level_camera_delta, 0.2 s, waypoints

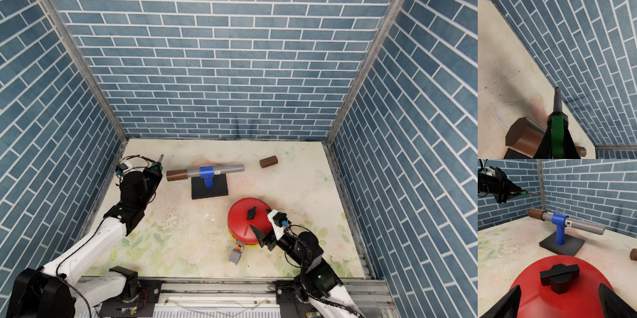R 89 711 300, -68 13 72, 73 -1 69, 78. L -305 669 487, 1 28 96, 50 -84 24, 9. Camera 899, 1 78 63, 100 -2 0

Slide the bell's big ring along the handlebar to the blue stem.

R499503501499500500501 L500500500500500500491
